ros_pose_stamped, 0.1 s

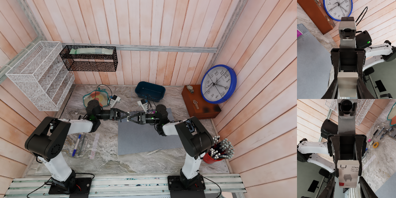R 298 6 194, 0 100 -1, 48 -1 -88, 40. L 319 23 203, 0 -100 -2, -48 -2 88, 29. Camera -105 -59 853, 64 -5 -77, -3 -100 4
right_pose: {position: {x: 0.2982, y: 0.0060, z: 0.1937}, orientation: {x: -0.688, y: -0.175, z: -0.176, w: 0.682}}
right_gripper: {position: 0.0403}
left_pose: {position: {x: 0.3185, y: 0.0229, z: 0.2033}, orientation: {x: 0.691, y: -0.174, z: 0.173, w: 0.679}}
left_gripper: {position: 0.0288}

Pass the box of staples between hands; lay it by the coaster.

right_pose: {position: {x: 0.2906, y: -0.0297, z: 0.1884}, orientation: {x: -0.712, y: -0.186, z: -0.204, w: 0.646}}
right_gripper: {position: 0.0396}
left_pose: {position: {x: 0.3203, y: 0.0709, z: 0.1973}, orientation: {x: 0.725, y: -0.128, z: 0.183, w: 0.651}}
left_gripper: {position: 0.0221}
